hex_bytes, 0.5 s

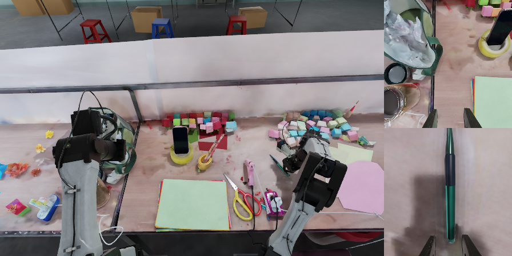R 444 818 462, -7 99 14, 91 0 42, 30. L -268 531 378, -2 82 57, 100 1 1, 30. Camera 860, -2 74 67, 100 2 0

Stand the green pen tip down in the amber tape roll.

7E97EE89A8347F2802ABB7FF808800800800800ACC
